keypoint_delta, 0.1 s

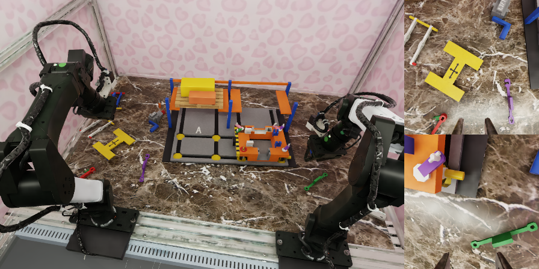R 362 645 486, -21 97 13, 97 19 13, 41. L -292 538 568, 7 91 42, 99 -1 -16, 20. Camera 746, 0 74 67, 100 0 0

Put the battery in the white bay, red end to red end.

R515510492515506512525501479 L500500500496500500504500499
